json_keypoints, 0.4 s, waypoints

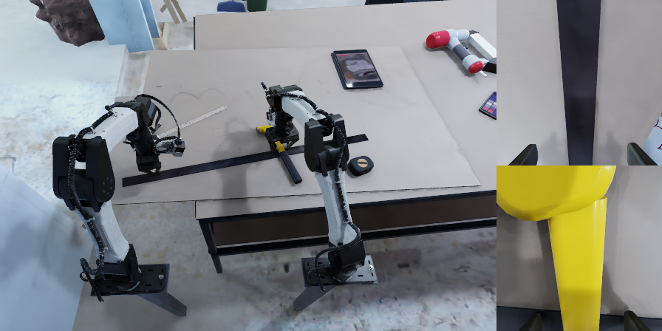R 444 -173 21, -6 -1 -100, 31 -95 -1, 60. L 346 263 79, -2 0 -100, -98 -18 2, 67. Camera -190 -22 888, 54 -3 -84, -4 -100 1
{"right": {"points": [451.1, -171.4, 140.5, 430.9, -135.0, 21.0, 456.1, -211.2, 20.5]}, "left": {"points": [348.5, 262.3, 198.6, 303.7, 255.0, 79.3, 389.1, 270.5, 77.9]}}

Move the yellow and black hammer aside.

{"right": {"points": [451.0, -169.5, 148.7, 440.8, -140.5, 28.8, 459.3, -198.2, 28.6]}, "left": {"points": [348.5, 262.3, 198.6, 304.2, 255.1, 79.3, 388.6, 270.4, 77.9]}}
